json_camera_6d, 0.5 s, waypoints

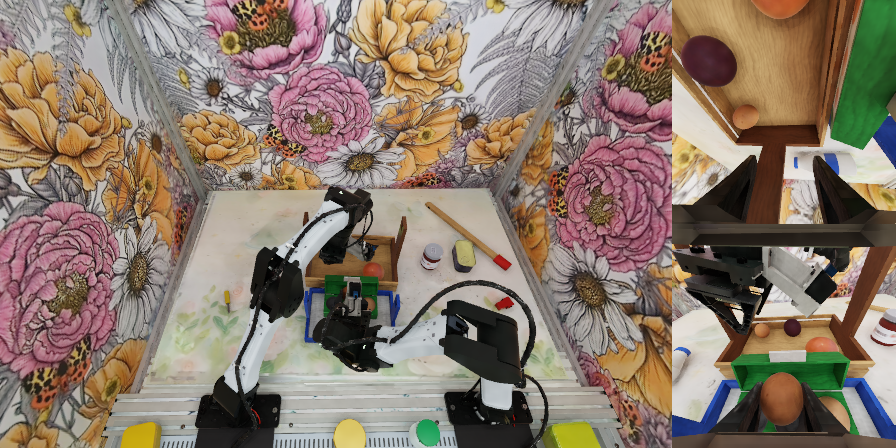R 37 195 862, 1 -57 82, 100 7 4, 41. L -19 86 920, -23 52 83, -18 81 -56, 58. Camera 889, 0 -63 -78
{"right": {"position": [0.037, 0.195, 0.862], "rotation": [0.080, -0.815, -0.573, 0.997, 0.072, 0.038], "gripper": 0.041}, "left": {"position": [-0.019, 0.086, 0.920], "rotation": [0.958, 0.272, 0.095, -0.175, 0.812, -0.556], "gripper": 0.058}}

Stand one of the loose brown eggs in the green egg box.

{"right": {"position": [0.042, 0.198, 0.865], "rotation": [0.057, -0.817, -0.574, 0.998, 0.060, 0.013], "gripper": 0.037}, "left": {"position": [0.003, 0.051, 0.973], "rotation": [0.686, 0.717, -0.127, -0.706, 0.612, -0.356], "gripper": 0.057}}
